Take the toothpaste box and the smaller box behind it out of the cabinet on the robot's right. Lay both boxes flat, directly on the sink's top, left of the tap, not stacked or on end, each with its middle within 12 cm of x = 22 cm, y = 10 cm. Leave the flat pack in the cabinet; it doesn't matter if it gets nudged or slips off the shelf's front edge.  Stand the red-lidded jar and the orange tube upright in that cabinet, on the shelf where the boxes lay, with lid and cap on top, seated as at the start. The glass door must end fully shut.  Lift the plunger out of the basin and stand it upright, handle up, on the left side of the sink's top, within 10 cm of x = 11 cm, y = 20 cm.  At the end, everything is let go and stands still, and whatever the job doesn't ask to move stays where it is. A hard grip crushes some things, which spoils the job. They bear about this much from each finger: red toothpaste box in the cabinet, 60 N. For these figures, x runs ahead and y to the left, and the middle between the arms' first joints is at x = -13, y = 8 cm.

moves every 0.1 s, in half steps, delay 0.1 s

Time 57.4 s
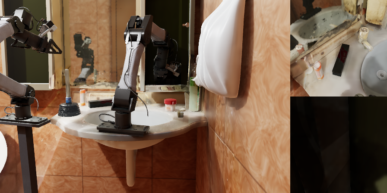C511 R519549593491591540503540408042 L399507553566543561567501426059

R503498503
hold
hold
hold
R500498502500500498470
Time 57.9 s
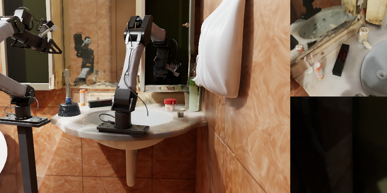C511 R519549593491591540503541409042 L399507553566543561567501426059

R502498500500500498470
R500500498498500499483
R499506494496500501491
R499506494496500501491
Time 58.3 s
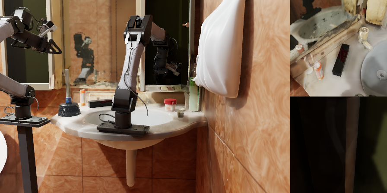C511 R519548594492590542504543410021 L399507553566543561567501426059

R499506494496500501491
R499506494
R499506494
R499506496
R501506496
R501506496
R501506496
R499506496
R501506496
R501506496
R501506496
R501506496
R501506496
R501506498
R499494488494502501490
R495484481492500502490
R493464473494498501490
R493446471499494502490
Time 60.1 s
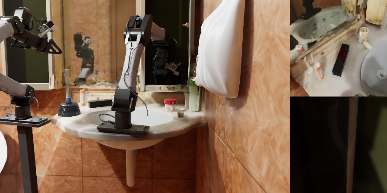C511 R518548593491591540504541409020 L399507553566543561567501426059

R485436442504486501490
R476424415508476500490
R468420376508476498490
R456418354508476498490
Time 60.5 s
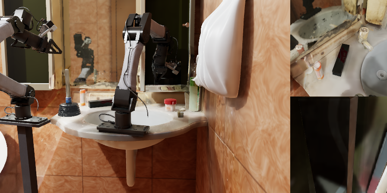C511 R516545583487593533510535407020 L399507553566543561567501426059

R432434356503478497490
R412450366500482498490
R387470397495486497490
R369484424492492494490
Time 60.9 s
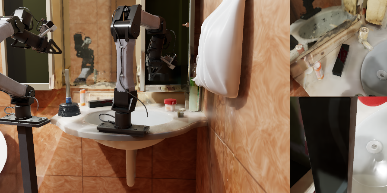C511 R506537559486595529519532407020 L399507553566543561567501426059

R351496458494496493490
R349504477496506493490
R352510495500510492490
R354512511506512492490
